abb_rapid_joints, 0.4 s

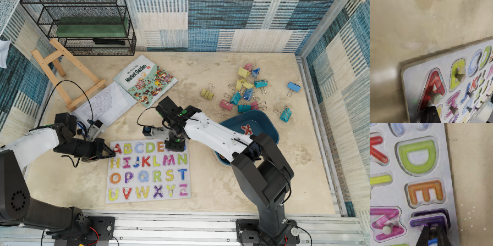R joints 44 119 87 -46 -12 -39, 291 24 29, -1 29 -96, 99 -10 -4, 8. L joints 11 97 47 -45 39 9, 249 244 18, 3 -64 -77, 6 -77 64, 0. Camera 47 -41 791, 40 2 -92, 2 -100 -1
T_ROB_R: MoveAbsJ [43.5,118.7,86.7,-45.5,-11.9,-39.2], vmax, fine, tool0;
T_ROB_R: g_MoveTo 8.2;
T_ROB_L: MoveAbsJ [10.7,96.9,46.5,-45.2,38.9,9.2], vmax, fine, tool0;
T_ROB_L: g_MoveTo 0.0;

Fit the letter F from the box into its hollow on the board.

T_ROB_R: MoveAbsJ [43.2,119.2,85.8,-44.4,-13.1,-39.8], vmax, fine, tool0;
T_ROB_R: g_MoveTo 0.9;
T_ROB_L: MoveAbsJ [10.5,97.6,45.6,-44.3,35.1,8.3], vmax, fine, tool0;
